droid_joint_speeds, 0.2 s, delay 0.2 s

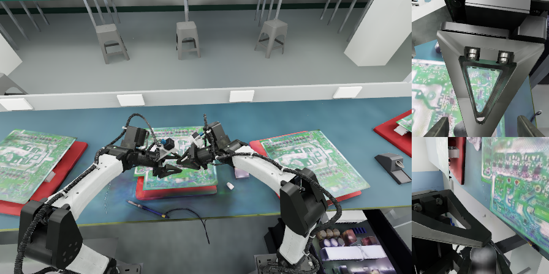R joints 33 105 83 -21 -47 53, 332 54 204, 1 89 -46, 4 -46 -89, 19. L joints -17 94 74 -36 54 47, 328 64 208, 8 -87 -49, -99 -11 4, 60. Camera -62 -18 830, 64 -4 -77, -6 -100 0

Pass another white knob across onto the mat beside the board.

[0.00, 0.00, 0.00, 0.00, 0.00, 0.00, 1.00, 0.00, 0.00, -0.01, 0.00, 0.00, 0.00, 0.36]
